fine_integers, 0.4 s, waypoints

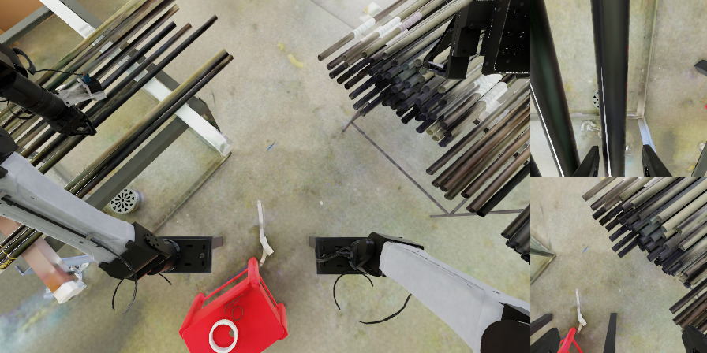R 276 -271 302, 46 1 -89, 0 -100 -1, 95. L 330 485 6, -1 -1 -100, -65 -76 2, 36. Camera 65 -10 539, 23 1 -97, 0 -100 -1
27624,-27059,30153,-30404,-14,-7489,9460,32957,48498,603,29303,-10877,-96,3561

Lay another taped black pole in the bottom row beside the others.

27624,-27051,30154,-30400,-18,-7489,9460,33224,48696,1103,29362,-10890,-69,0
